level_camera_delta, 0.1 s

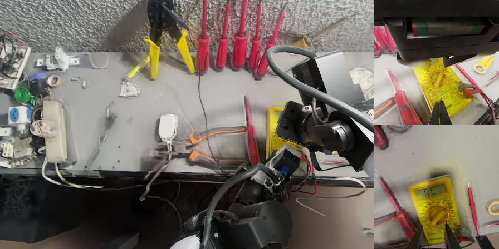R 186 541 107, 0 98 19, 93 7 -37, 26. L 153 556 53, 53 41 74, 82 -1 -58, 0. Camera 609, -5 98 21, 100 5 0

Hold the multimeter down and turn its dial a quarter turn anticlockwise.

R499501499498506502501 L500505496499500501500
